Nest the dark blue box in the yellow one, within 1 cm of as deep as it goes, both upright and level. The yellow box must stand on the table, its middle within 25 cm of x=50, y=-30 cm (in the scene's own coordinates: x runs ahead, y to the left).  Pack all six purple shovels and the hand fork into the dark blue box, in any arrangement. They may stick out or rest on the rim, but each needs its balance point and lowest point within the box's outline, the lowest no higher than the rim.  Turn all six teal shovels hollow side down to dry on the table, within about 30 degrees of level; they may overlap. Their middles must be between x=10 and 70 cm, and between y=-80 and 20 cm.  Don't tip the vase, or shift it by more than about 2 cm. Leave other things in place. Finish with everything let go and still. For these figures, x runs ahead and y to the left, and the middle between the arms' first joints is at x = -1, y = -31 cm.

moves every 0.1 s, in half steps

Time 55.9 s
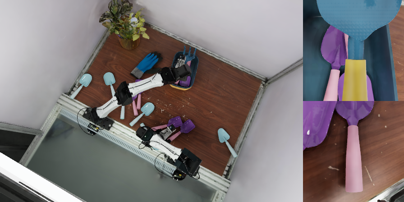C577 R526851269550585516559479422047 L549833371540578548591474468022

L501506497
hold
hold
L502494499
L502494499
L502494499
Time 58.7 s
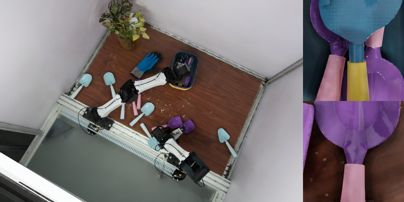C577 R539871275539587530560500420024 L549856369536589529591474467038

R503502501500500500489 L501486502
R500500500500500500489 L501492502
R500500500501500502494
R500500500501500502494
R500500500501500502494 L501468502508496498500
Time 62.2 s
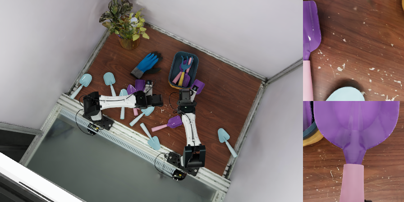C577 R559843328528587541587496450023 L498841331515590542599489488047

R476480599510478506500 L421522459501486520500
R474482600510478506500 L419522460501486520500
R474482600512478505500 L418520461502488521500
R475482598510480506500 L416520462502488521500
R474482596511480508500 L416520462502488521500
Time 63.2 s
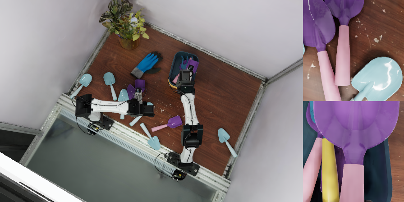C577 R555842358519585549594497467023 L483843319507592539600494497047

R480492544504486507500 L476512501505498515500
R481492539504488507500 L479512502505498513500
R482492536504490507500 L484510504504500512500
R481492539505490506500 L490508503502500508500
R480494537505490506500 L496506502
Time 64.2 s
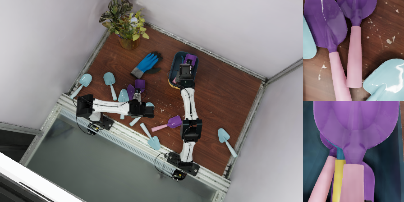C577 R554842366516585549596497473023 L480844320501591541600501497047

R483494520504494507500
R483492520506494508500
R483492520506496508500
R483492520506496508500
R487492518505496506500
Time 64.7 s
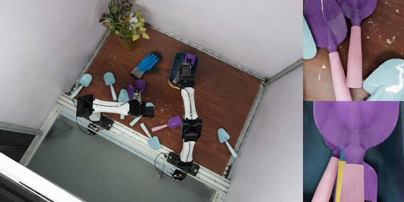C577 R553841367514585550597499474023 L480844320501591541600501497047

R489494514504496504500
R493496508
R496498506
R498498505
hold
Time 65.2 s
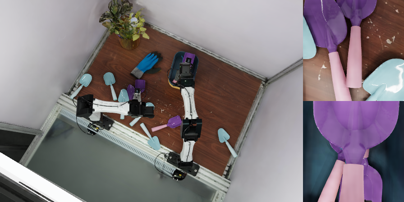C577 R552841368512585551597501475023 L480844320501591541600501497047

hold
hold
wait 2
R515518495 L500518513
R529534487500504500500 L500534527500502500500
R532558484 L501548538
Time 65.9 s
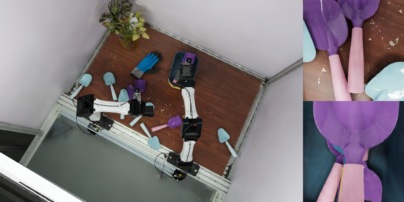C577 R554845368513585551597501475023 L479848322500591541600502497047

R529566483 L506550544499506498500
R514542493 L514550542500508496494
R504528500 L519548542500508496494
R500514500 L522552536499508494493
R501508497 L522554531499508494500
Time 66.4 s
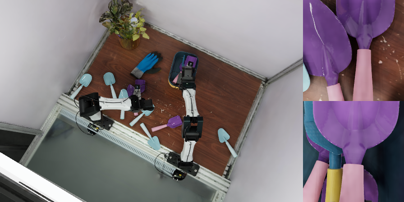C577 R557852368514585552597501474023 L478859330498591541600504496040

R501508493500500500515 L519560520499508494500
R500510491498500501515 L521562510500506491500
R501510488496500500511 L520548504500504491500
R501508488 L521534503499502489500
R500472491 L511522499497502495494
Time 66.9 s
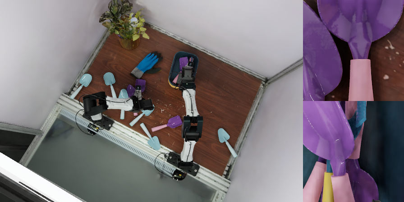C577 R557853368513584552597501474037 L479869332500591542600503494038

R500442491 L512508501497502495494
R501412493 L512500501497502495489
R497392481501506502500 L509500500498502496489
R491392460498512501500 L507500501496500497489
R490412449495514503500 L504500500496500497489
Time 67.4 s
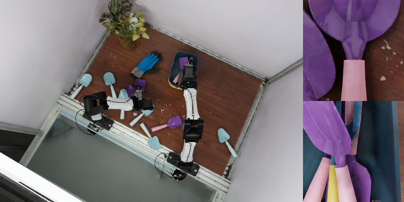C577 R557842365513586550596501472037 L479870332502591542600501493023

R490432440492520502500 L504500500497500499489
R485452431492524502500 L504500498497500499489
R485468427491524500505 L504470504499500498494
R488474428491526500505 L507440510501502497494
R494480434491524500500 L509414513503502496494
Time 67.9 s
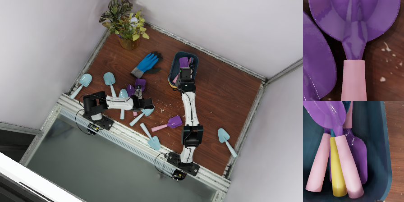C577 R553836355516588544593501463042 L480867333501591541600502493023

R495482437493526499500 L515402530512506492504
R494484436493524499500 L515404548515508490500
R494480436493524499500 L509414558519508493500
R490478431493526499500 L512422568523510493500
R488480423493530499500 L518426571527512491500
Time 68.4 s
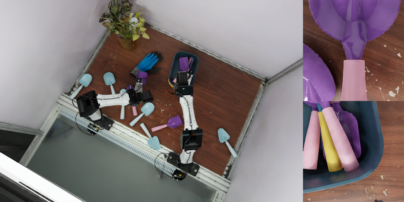C577 R550836345519591537588501452042 L482855341507589544599497490023

R484484416490532498505 L522428574529512490500
R483486412488532499500 L529426575531512486500
R482486415488534499500 L534422577532512484500
R481490413487534497500 L537420578533512481500
R479490414487536497500 L538416579533510481500
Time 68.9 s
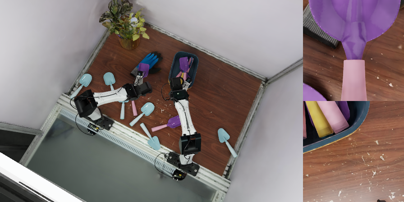C577 R544837332522594527580499440046 L483849353513584552598495483023

R478492412487536497500 L538414579535510480500
R477492415487536497500 L540412579535510480500
R476494416487534497500 L540412579534510478500
R472494418488534495500 L540410579534510478500
R470496419487534496500 L541408578533510477500
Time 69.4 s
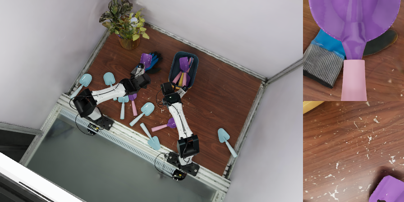C577 R535838321523596517569496428046 L486842366521576561597492477023

R468496422487534496500 L537422555526508480500
R468498424487534496500 L533436535521506483500
R464500424487534496500 L530450519515504486500
R462504425485534496500 L524456512513502487500
R459508424483534497500 L523458511512502487500
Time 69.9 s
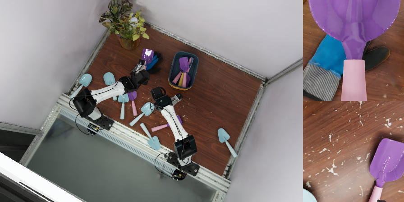C577 R525839311524597509557494418046 L488838370525572565596491474023

R460512426480534496500 L522460512512502487500
R459516427480532496500 L519462511510500488500
R458516429479532495500 L513470507509500491500
R477508445484526495500 L506478504506500495500
R480506447484524495500 L501488502
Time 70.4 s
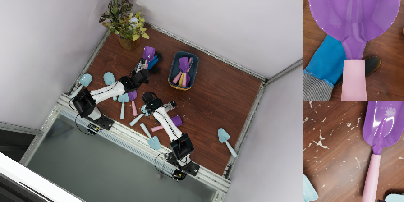C577 R515842302522598499545490411046 L491834372529568567595487473023

R483502453486522494500 L498494501
R479504450483520493500 L497498499
R488502459485516492500
R493498463487514493500
R496494466489514492500
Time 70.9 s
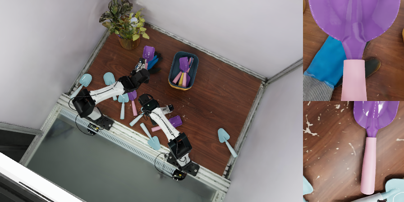C577 R510844298520598494537487408046 L491833372528567568595487473023

R494494465489512492500
R495496467487510493500
R497496468487510491500
R497496468487510491500
R497496468488510490500
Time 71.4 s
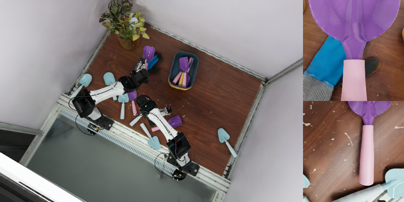C577 R507845295519598491533485407046 L491833372529567568595487473023

R503494470488508490500
R509492473490506489500
R513492478490504489500
R513492478490502489500
R513492478490502489500
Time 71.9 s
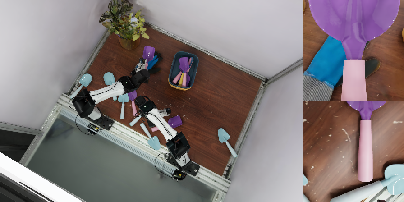C577 R506845294518598490531485406046 L491833372529567568595487473023

R513492478490502489500
R512492480491502491500
R511494486494502492500
R509496491496500496500
R506498495
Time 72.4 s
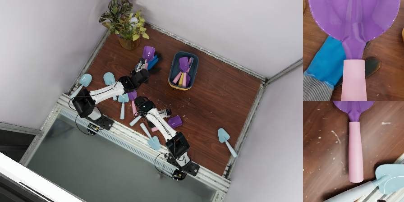C577 R507844292522597486529480407046 L491833372529567568595487473023

R504498498
hold
hold
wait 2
R508520498508500503500 L522500500
R514540493513500504500 L545498500
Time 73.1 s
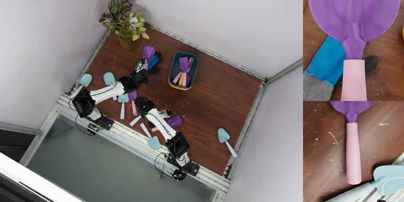C577 R508846290523596485529478407046 L492833371529567568595488472023

R520556490521500507500 L564494502
R513554500530498512500 L572498506
R505552511537498515500 L568502506
R502554517537500515500 L565504505498494501500
R497556521534500514500 L565504505498494501500
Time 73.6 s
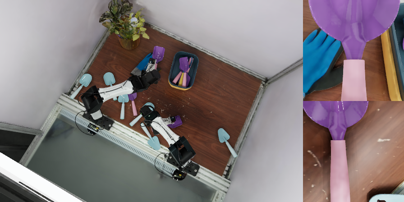C577 R514858285521597493531487406046 L506830371531567568595487470023

R496558522531502513500 L564504506498494501500
R488558526526502512500 L564506506496494502500
R487558527522502512500 L563508504497494504500
R483546529519502511500 L563510504497494504500
R487538522514500506500 L562512502498494505500
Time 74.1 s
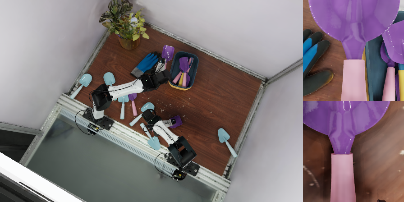C577 R514869285517598502531496405046 L521828371531567568595486471023

R489526519511500504494 L562514502498494505500
R492516515508500503494 L563514504498494505500
R496510511508502503489 L560516503498494505500
R499508507505502502489 L560518503498494505500
R501508506504502500489 L560520503498496505500
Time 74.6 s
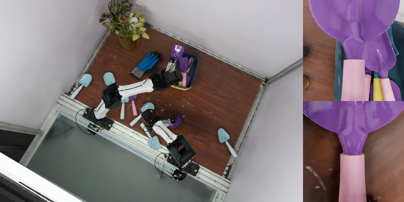C577 R513871287516599504531499405031 L535826371531566568595485471023

R501506506504502500489 L559520502497496508500
R505476506504500500489 L553522502497496508500
R508444507504498500489 L544524503497496508500
R511418508503496501489 L534530501496496511500
R522400518505490502494 L519532502496494511500
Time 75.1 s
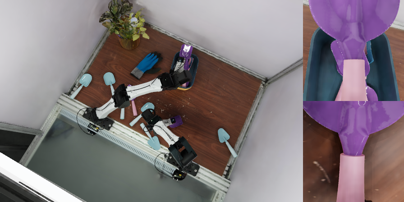C577 R513865288515599506531501405023 L547824371532566568594484471023

R539398523506482499494 L505534502498496510500
R555408519504478496494 L494536501496496511500
R564420521504470494504 L493532504497496508500
R569426526504466496500 L494530505499496507500
R572428531507462496500 L498528505498496505500
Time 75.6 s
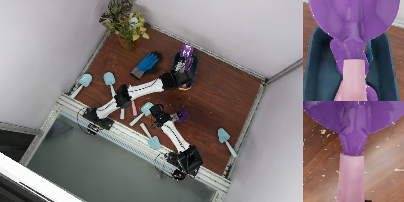C577 R524851293515598511541504409023 L547825371530567568595486472023

R568430533507460496500 L498528505498496505500
R563432536510458497500 L500526504
R558438536510458497500 L499514503
R556444535510460497500 L500496504
R554446536511460499500 L502484504
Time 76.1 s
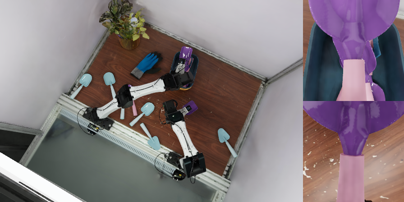C577 R537843299515597517557506418023 L547830371527569567596489473023

R552448536513460498500 L502484504
R551450539513460500500 L501488502
R548452543515458504500
R548456547516458505500
R548458550518456504500
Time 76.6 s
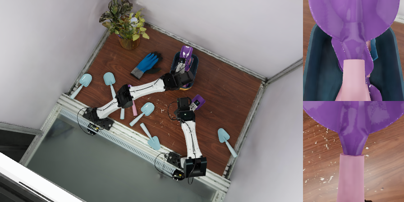C577 R551839303514597520570505428023 L547829371528568568596488473023

R545460554521456505500
R545462558522454504500
R546468560522454504500
R548474563523454502500
R549482565521454503500
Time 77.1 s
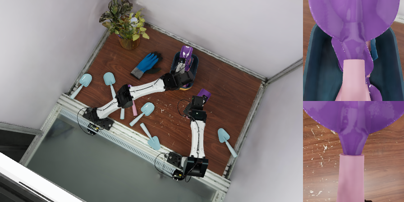C577 R564838308508596526582508443023 L547829371528568568596488473023

R549486567521454503500
R545482567524456503500
R539478563525460501500
R529476557525464501500
R514474551523472502500
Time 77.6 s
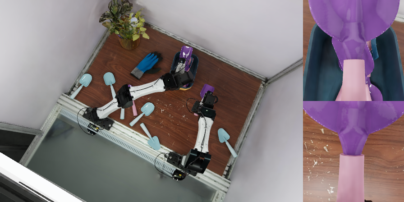C577 R574840314503595530591510459023 L547829371527568568596488473023

R513474547521476503500
R514474545520478504500
R515474544519480502500 L502496499
R514474542519482502500 L500496500
R511474539519482502500 L500496500
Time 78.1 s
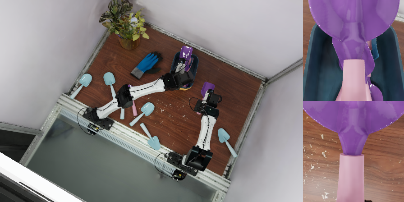C577 R577841316500595532594511467023 L547829371527568568596488473023

R514474540519484502500 L500496500
R515474539519484502500 L502494499
R510474538519488502500 L502492499
R504474534519490502500 L500494500
R500472531517490503500 L501494502
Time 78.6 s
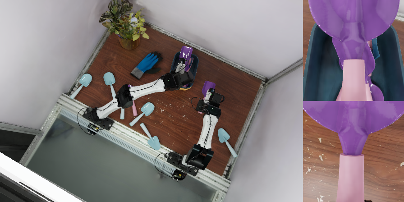C577 R579841318499594533595512471023 L547829371527568568596488473023

R500472531517492503500 L500494500
R499472530517492503500 L500494500
R499474530517494503500 L500494500
R499478525514494502500
R500484518510496502500
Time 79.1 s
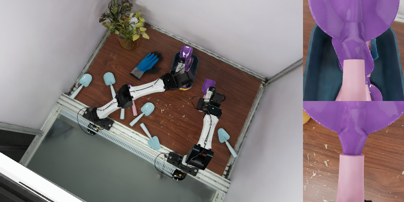C577 R579839320497592538596514474023 L547829371528568568596488473023

R501488511505498502500
R500494504
hold
R498504496
R500504496
R500504496
R501504497
R500504496
R500504496
R501504497
R501504497
R499504498
R499504498 L494522501488502504500
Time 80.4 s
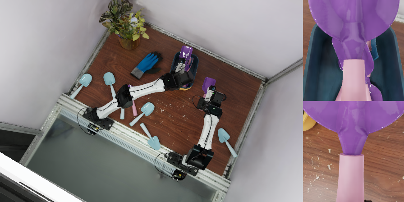C577 R579837322496591540596515475023 L547829371528568568596488473023

R501504497 L487542500475506508500
R499504498 L481562498463508512500
R499502498 L475576504455508514500
R501502497 L476596501454508516500
L477622494453510522500
